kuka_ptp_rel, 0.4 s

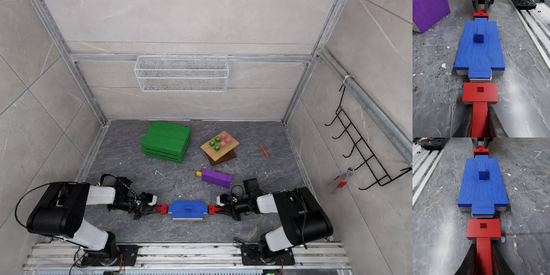R joints 13 85 15 4 -58 -63, 171 -122 22, 2 87 -48, 100 -2 1, 16. L joints -3 89 22 -20 60 86, 174 148 23, -1 -87 -49, -100 1 0, 16. Camera -138 -54 877, 65 -1 -76, -1 -100 1

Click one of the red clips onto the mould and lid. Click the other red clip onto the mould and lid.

R: PTP_REL {A1 1.30, A2 -1.35, A3 0.51, A4 -1.18, A5 1.24, A6 1.07}
R: GRIP(0.0)
L: PTP_REL {A1 -1.40, A2 -1.47, A3 -0.54, A4 1.99, A5 -1.29, A6 -3.61}
L: GRIP(7.4)
